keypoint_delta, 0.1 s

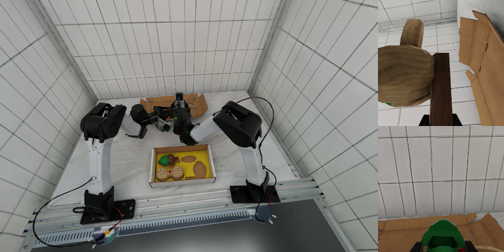R -48 485 595, -3 -6 100, 100 2 4, 36. L -105 566 616, 84 1 54, -8 99 11, 17. Camera 675, 0 75 66, 100 0 0

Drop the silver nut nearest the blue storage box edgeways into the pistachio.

R503463470497497500506499500 L500500500501486498499514502
